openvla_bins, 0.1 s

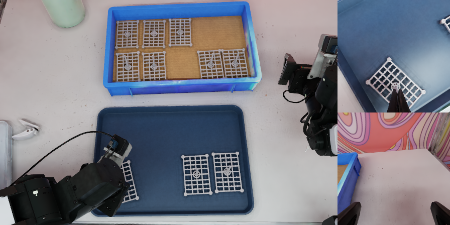R 337 -127 729, 13 -74 66, 99 12 -6, 96. L -116 151 674, 30 -2 95, 85 45 -26, 4. Camera 725, -3 -41 -91

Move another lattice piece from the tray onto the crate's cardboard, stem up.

128 128 128 128 128 128 255 128 125 124 128 128 128 0
